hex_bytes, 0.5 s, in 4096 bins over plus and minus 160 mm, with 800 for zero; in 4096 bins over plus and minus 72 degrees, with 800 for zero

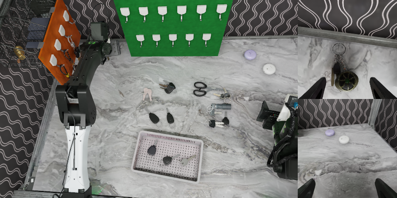R 366 781 343, 22 33 92, 97 4 -25, 90. L -276 816 684, -7 77 64, 100 1 9, 68. Camera 868, -10 89 45, 99 11 0

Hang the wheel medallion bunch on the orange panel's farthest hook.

8008008008008008000007B97D386F8E27F8807621
